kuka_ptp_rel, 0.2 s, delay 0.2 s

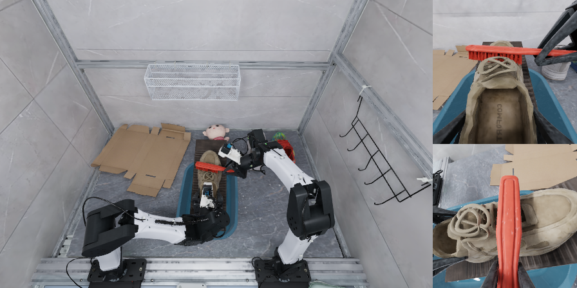R joints 14 98 78 -50 -47 -51, 333 -96 184, 6 77 -64, 96 -21 -17, 19. L joints -76 104 52 16 -69 -34, 256 -27 148, 98 -2 -22, -2 -100 -1, 71. Camera -129 -52 899, 65 -1 -76, 0 -100 1

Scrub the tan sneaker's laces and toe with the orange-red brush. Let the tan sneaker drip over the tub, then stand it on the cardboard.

R: PTP_REL {A1 -0.45, A2 2.51, A3 5.45, A4 -2.66, A5 -0.27, A6 -0.01}
R: GRIP(0.0)
L: GRIP(30.3)
